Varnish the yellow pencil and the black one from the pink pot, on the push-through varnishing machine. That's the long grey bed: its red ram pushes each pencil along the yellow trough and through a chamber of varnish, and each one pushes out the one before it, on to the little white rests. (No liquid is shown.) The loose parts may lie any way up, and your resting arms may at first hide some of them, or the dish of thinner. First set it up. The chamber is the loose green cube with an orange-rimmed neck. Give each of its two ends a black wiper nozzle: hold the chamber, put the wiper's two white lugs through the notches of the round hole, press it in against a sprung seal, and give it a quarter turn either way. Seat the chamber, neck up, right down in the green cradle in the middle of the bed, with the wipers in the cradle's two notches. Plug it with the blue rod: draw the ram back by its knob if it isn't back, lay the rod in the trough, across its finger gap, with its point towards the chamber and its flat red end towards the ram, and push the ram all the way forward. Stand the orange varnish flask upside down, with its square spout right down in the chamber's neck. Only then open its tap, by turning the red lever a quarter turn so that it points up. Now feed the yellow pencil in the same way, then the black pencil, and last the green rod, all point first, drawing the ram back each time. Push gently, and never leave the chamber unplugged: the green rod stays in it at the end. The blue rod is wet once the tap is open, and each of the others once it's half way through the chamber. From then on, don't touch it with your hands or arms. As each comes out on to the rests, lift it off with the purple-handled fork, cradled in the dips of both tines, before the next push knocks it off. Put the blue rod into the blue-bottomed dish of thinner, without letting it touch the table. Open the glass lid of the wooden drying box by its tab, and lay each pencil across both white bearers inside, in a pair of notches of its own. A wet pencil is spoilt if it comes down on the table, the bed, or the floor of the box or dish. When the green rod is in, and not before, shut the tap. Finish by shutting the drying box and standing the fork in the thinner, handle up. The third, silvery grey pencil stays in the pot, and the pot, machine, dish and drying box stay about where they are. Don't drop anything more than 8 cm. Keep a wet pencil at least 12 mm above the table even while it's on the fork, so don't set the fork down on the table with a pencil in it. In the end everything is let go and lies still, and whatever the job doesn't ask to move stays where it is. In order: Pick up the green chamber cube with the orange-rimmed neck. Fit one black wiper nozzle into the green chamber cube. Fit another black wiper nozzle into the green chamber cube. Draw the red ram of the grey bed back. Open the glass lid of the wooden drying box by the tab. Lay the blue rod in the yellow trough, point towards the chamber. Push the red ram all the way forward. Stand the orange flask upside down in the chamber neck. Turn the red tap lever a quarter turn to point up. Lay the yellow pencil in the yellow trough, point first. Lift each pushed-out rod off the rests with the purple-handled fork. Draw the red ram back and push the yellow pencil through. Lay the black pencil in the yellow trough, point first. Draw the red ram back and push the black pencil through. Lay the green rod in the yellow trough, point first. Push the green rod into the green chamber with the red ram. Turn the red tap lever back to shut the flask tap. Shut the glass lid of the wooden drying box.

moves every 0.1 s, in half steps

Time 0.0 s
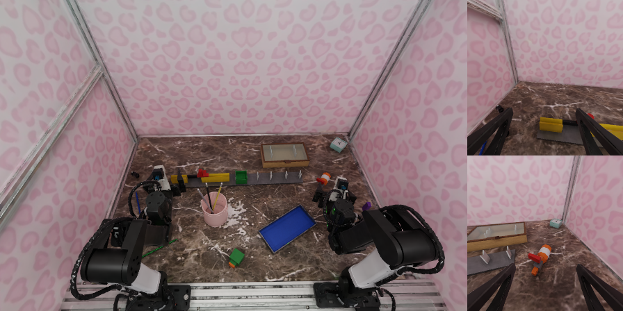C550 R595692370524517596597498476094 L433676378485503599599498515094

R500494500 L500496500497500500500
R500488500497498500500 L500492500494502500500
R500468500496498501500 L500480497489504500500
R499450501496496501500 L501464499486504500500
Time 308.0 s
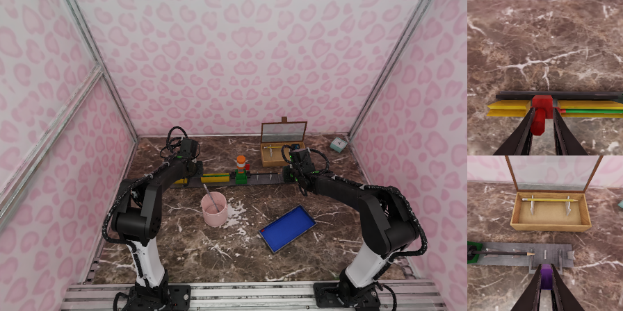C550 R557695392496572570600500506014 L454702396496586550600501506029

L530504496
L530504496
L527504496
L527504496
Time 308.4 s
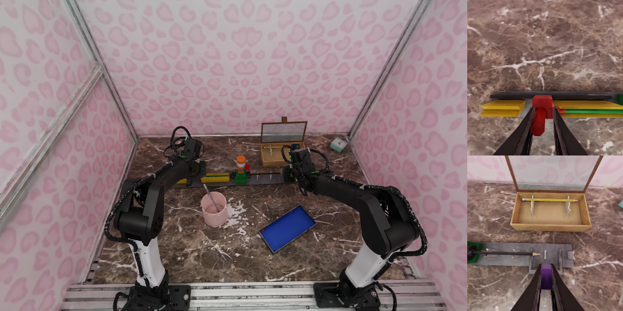C550 R557695392496572570600500506014 L457702396496587550600501506029

L527504496
L528504494
L530504496
L530504496
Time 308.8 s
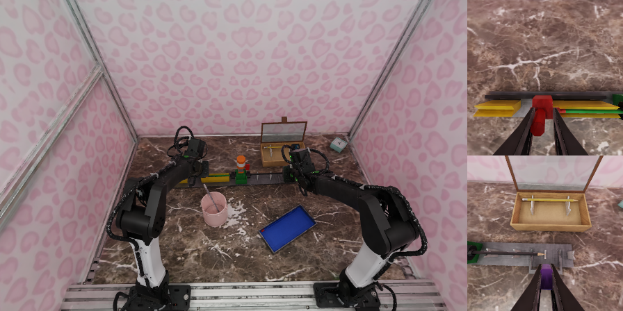C550 R557695392496572570600500506014 L460702396496587550600501506029

L528504494
L528504494
L528504494
L528504494
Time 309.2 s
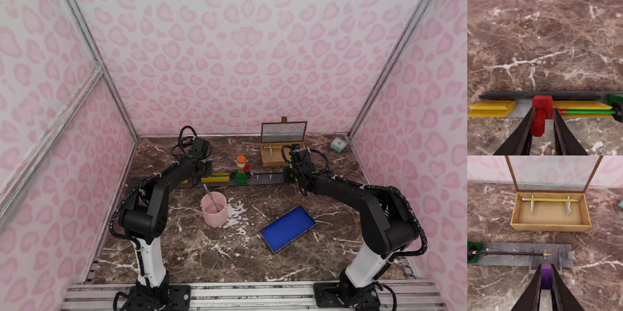C550 R557695392496572570600500506014 L463702396496587550600501506029

L528504494
L528504494
L525504494
L525504494
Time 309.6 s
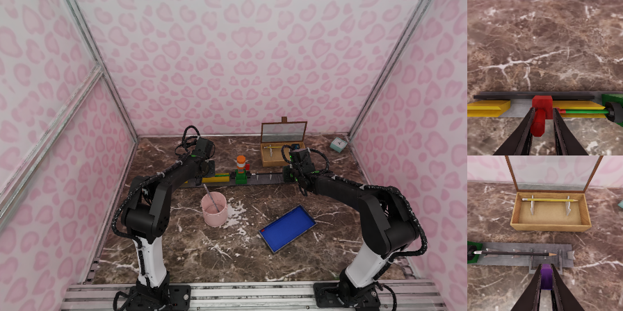C550 R557695392496572570600500506014 L466702396496587550600501506029

L525504494
L528504494
L528504494
L528504494
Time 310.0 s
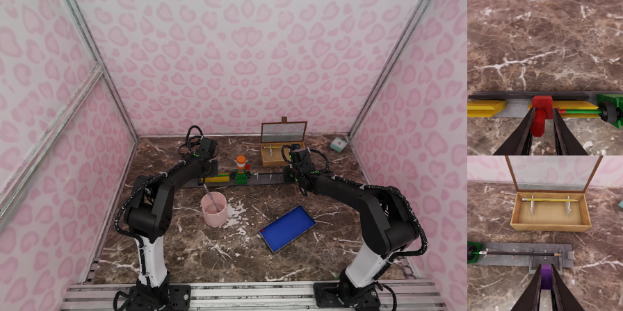C550 R557695392496572570600500506014 L469702396496587550600501506029

L525504494
L525504494
L525504494
L528504494
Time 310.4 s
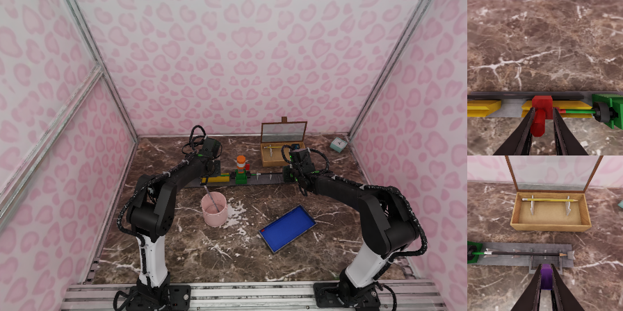C550 R557695392496572570600500506014 L472702397496587550600501506029

L528504494
L528504494
L525504494
L524504493
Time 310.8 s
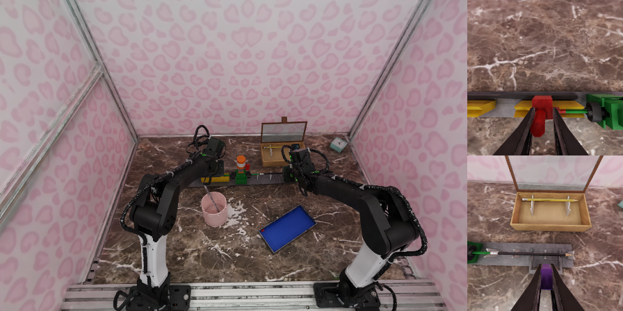C550 R557695392496572570600500506014 L475702397497587550600501506029

L525504494
L525506494
L527506493
L527504493
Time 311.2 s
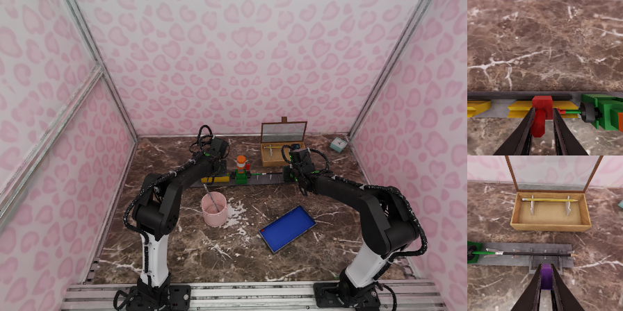C550 R557695392496572570600500506014 L478702397497587550600501506029

L527504493
L527506493
L525506492
L520506492
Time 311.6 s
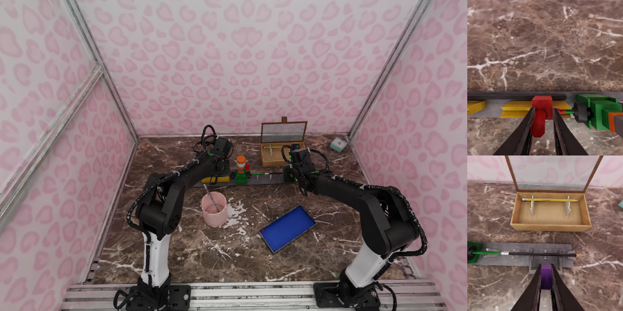C550 R557695392496572570600500506014 L481702397497587550600500506029

L520506492
L523506492
L523506492
L518506493
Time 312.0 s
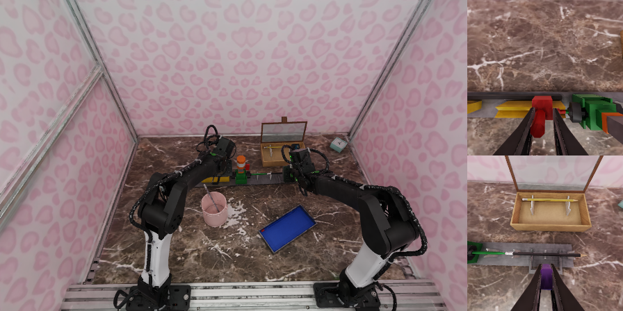C550 R557695392496572570600500506014 L483702397497587550600500506029

L511506492
L511506492
L511506492
L511506492
L511506492
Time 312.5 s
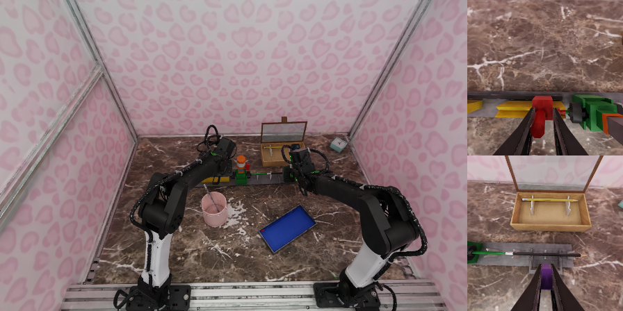C550 R557695392496572570600500506014 L483702397495586550600502507029

L511506492
L511504492
L510504493
L510504493
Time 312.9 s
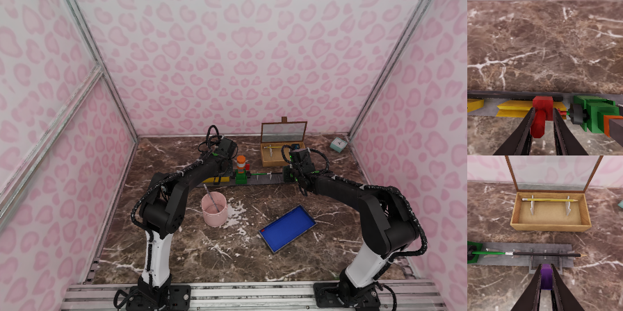C550 R557695392496572570600500506014 L483703397493586550600503508029

L511504492496504496500
L510504493496504496500
L510504493496504496500
L511504492496504496500
L511504492496504496500
L511504492496504496500
L511504492496504496500
L511504492496504496500
L510504493496504496500
L510504493497504497500
L510504493
L500500500500500500500
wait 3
R500496500 L499496496
R500494500 L497492492499502499500
R500484500 L494474477
R500474500 L492456466496504496500
R499456501 L476426450494504497500
R499438504 L459398442496504499500
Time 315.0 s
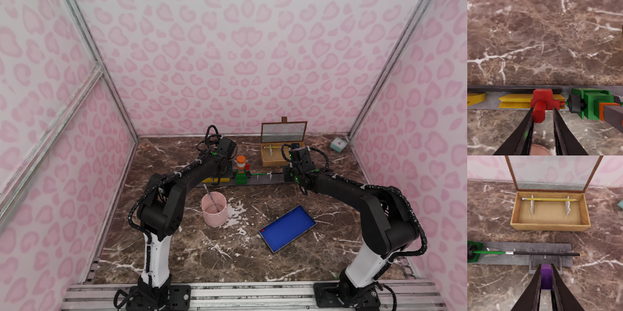C550 R557694392496573569600499506014 L483699393496588546600501506029

R501428510 L431374442499504501500
R503420514 L405368442499502504500
R504436535 L391382450500498508500
R506454554 L385394459503494508500
